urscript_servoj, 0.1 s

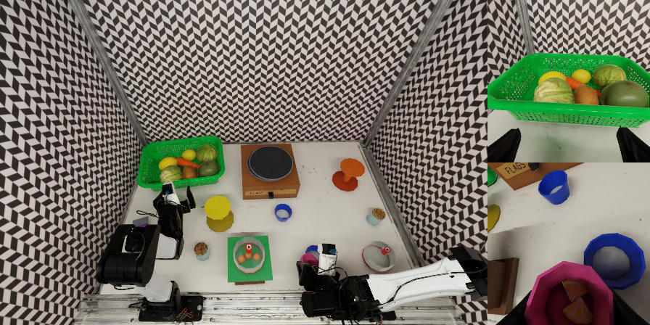R joints 96 52 21 -44 47 96, 109 -145 78, 71 24 -66, 0 -94 -33, 64. L joints -2 90 13 69 -13 -2, 371 334 128, 97 20 -16, 20 -98 1, 93. Camera -111 55 892, 63 1 -77, 0 -100 -2
servoj([1.6705, 0.9101, 0.3727, -0.7685, 0.8240, 1.6832]) # right
rq_move(81) # right
servoj([-0.0297, 1.5710, 0.2305, 1.1995, -0.2216, -0.0419]) # left
rq_move(0) # left

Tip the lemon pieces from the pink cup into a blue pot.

servoj([1.4797, 0.6969, 0.3593, -0.7220, 0.5548, 1.5071]) # right
rq_move(194) # right
